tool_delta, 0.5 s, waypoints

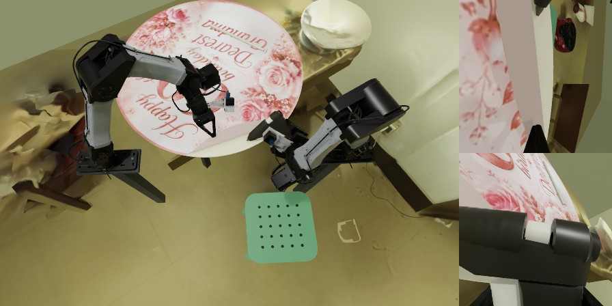R 163 812 389, -28 32 90, 59 -69 43, 69. L -72 822 378, 39 68 -63, 16 -72 -68, 0. Camera 863, -2 94 35, 100 2 0

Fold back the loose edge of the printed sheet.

R483512504503500501483 L500501500500499500500
